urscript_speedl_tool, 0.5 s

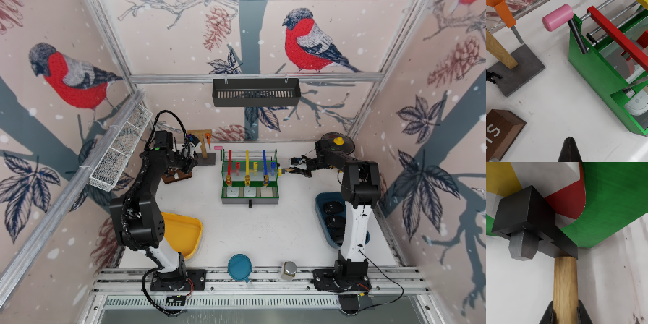R 243 791 630, -73 64 23, 1 -33 95, 17. L -218 655 563, 43 75 51, 77 -1 -64, 0. Camera 848, -1 75 66, 100 1 0

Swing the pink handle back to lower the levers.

speedl(in_tool([-0.004, -0.049, 0.003, 0.01, 0.01, 0.01]), a=5) # right
rq_move(247) # right
speedl(in_tool([0.000, 0.000, 0.000, 0.00, 0.00, 0.00]), a=5) # left
rq_move(255) # left
